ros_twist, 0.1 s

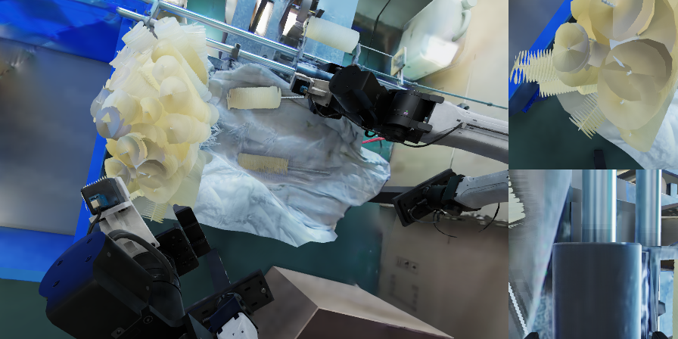R 404 -78 109, 64 -1 -77, 65 -52 55, 61. L 274 357 305, 44 0 -90, 2 -100 1, 95. Camera 303 277 754, -4 -21 -98, -40 -89 20

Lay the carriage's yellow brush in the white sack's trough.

right_twist: {linear: {x: 0.011, y: -0.027, z: 0.127}, angular: {x: 0.41, y: 0.63, z: 0.02}}
right_gripper: {position: 0.062}
left_twist: {linear: {x: 0.000, y: 0.000, z: 0.000}, angular: {x: 0.00, y: 0.00, z: 0.00}}
left_gripper: {position: 0.095}
